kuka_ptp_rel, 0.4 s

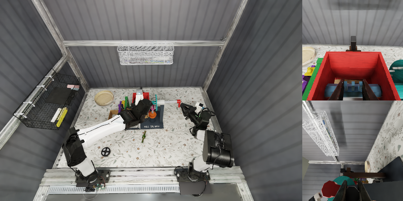R joints -15 87 27 62 -44 90, 394 -275 200, 86 52 0, 0 0 -100, 16. L joints -53 100 84 -20 -49 -28, 382 10 270, 93 2 -37, 2 -100 -1, 26. Camera -119 -55 894, 63 0 -78, -1 -100 -1

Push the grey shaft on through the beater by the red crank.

R: PTP_REL {A1 0.15, A2 -0.22, A3 -0.07, A4 -0.14, A5 0.14, A6 0.01}
R: GRIP(0.0)
L: PTP_REL {A1 -0.02, A2 0.00, A3 0.03, A4 0.06, A5 -0.08, A6 0.00}
L: GRIP(0.0)
